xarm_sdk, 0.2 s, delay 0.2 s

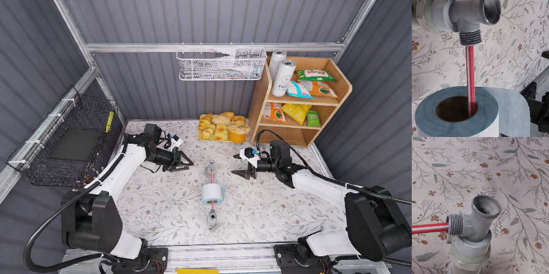R 312 -71 158, 25 92 -31, 97 -23 11, 68. L 291 124 193, 2 -81 -59, -2 -59 81, 31. Camera -60 57 791, 64 -1 -77, -2 -100 -1
right.set_servo_cartesian([311.7, -71.2, 158.3, 161.3, -70.7, 94.5])
right.set_gripper_position(644)
left.set_servo_cartesian([291.1, 123.7, 192.6, 125.9, -1.8, 0.3])
left.set_gripper_position(292)

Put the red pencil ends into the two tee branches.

right.set_servo_cartesian([311.2, -72.5, 153.9, 169.1, -70.5, 87.5])
left.set_servo_cartesian([288.8, 124.8, 196.7, 125.3, -1.1, -0.4])
left.set_gripper_position(302)
